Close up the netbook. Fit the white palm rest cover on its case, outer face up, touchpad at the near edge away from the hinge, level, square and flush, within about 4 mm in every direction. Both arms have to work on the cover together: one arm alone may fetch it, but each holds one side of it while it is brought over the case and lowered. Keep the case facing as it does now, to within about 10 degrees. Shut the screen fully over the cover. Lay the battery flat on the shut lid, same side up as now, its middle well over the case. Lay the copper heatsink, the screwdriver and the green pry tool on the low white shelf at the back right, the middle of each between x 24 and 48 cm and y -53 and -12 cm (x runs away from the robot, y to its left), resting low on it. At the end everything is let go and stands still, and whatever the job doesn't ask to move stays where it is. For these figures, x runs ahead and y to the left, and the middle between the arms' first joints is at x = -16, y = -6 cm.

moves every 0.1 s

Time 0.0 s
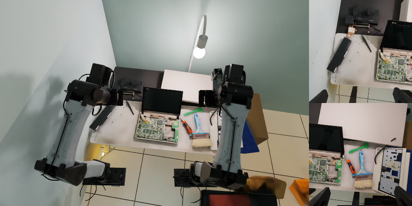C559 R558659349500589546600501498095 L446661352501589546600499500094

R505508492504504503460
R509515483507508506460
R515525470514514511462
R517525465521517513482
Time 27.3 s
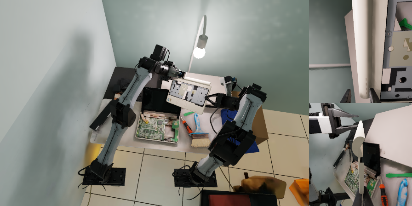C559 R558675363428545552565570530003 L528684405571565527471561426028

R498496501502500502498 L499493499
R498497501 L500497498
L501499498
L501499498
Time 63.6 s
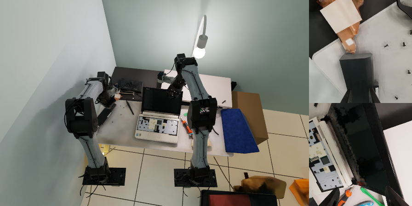C559 R519700385477597501544509589067 L425725379495600507583508445027

R502508526507469475500 L502481505506491499500
R505514519504474478500 L506481502504496499500
R507519512502478480500 L507481500503498499500
R509519504499486485500 L507481499503499499500
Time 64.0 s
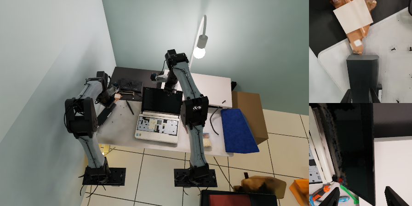C559 R517700391492599507521495598067 L424725380495600508586509449027

R510516502498492489500 L508481499503499498500
R508513501498496493500 L507481500503500498500
R506512501498498494500 L506483500503500499500
R505512501498498495500 L505488501
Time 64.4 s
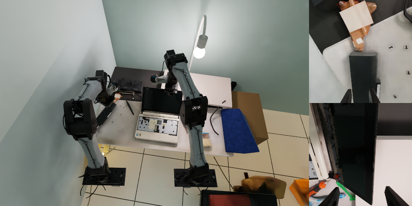C559 R518701391496600507516494598067 L425722380494599511587510451027

R505512501497499495500 L505494501
R503512500497499496500 L504498501
R502509500498500498500 L502500501
R500502499
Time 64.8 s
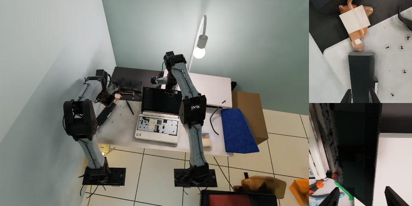C559 R519704392500600505515495599067 L426721380495599511587510451027

R500498499
hold
hold
hold
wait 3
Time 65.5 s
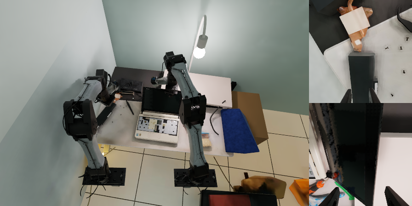C559 R519704392500600504515496599067 L426720380495599511587510451027

R499498500
R499498500
R499498500 L507497494499498500473
R499498500 L515493488498496499473
R499497500 L534496473497491498490
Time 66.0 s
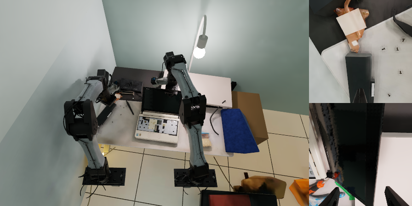C559 R519705391500600504515496599067 L429720379496599511587509452000

R499497500 L548499459496486498500
R499497500 L560505446494480497500
R499497501 L563509442493476497500
R499496501 L560511444492474497500
